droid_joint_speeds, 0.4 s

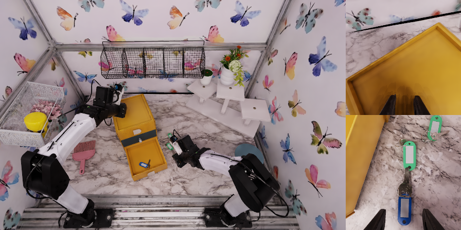R joints 38 88 40 -10 0 -2, 278 -95 44, 42 33 -84, 61 -79 0, 45. L joints -16 95 84 -33 -1 -1, 451 188 237, 71 -17 -69, -24 -97 -1, 21. Camera -117 -62 893, 62 0 -78, 0 -100 0

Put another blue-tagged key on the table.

[0.29, 0.32, 0.80, -0.77, 0.01, -0.04, 0.47, 0.00, 0.00, 0.00, 0.00, 0.00, 0.00, 0.77]
